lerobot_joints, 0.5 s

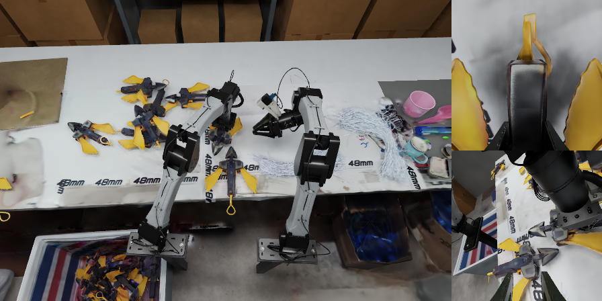R joints -4 125 111 -94 -62 -80, 384 -105 185, -9 89 -44, 88 -14 -46, 30. L joints -25 142 130 -65 -4 -13, 491 18 48, 23 -3 -97, -20 -98 -1, 35. Camera -154 -6 969, 49 1 -87, 4 -100 1
{"right_j1.pos": -3.6, "right_j2.pos": 125.2, "right_j3.pos": 110.8, "right_j4.pos": -93.9, "right_j5.pos": -62.2, "right_j6.pos": -79.8, "right_grip.pos": 33, "left_j1.pos": -24.7, "left_j2.pos": 142.4, "left_j3.pos": 130.2, "left_j4.pos": -65.1, "left_j5.pos": -3.9, "left_j6.pos": -12.7, "left_grip.pos": 38}

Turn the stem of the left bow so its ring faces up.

{"right_j1.pos": -1.7, "right_j2.pos": 124.6, "right_j3.pos": 111.2, "right_j4.pos": -91.5, "right_j5.pos": -62.8, "right_j6.pos": -76.9, "right_grip.pos": 33, "left_j1.pos": -18.4, "left_j2.pos": 106.8, "left_j3.pos": 85.2, "left_j4.pos": -37.1, "left_j5.pos": 3.0, "left_j6.pos": 20.2, "left_grip.pos": 0}
